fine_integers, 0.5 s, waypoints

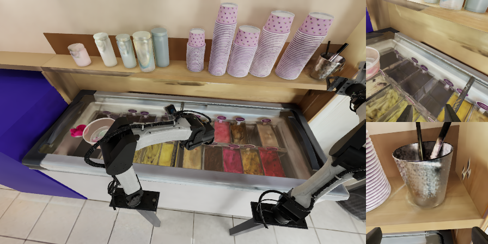R 511 -579 368, 98 -2 -18, -4 -100 -9, 94. L 287 186 264, 77 60 -23, 63 -77 11, 33. Camera -161 77 783, 64 7 -76, 10 -100 0
51078,-57950,36761,-23781,1310,-19765,9366,28704,18646,26433,-20628,-8399,-17042,3349

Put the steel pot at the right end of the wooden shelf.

51248,-58077,36414,-23838,1374,-19684,9400,28700,18629,26440,-20636,-8405,-17044,3468
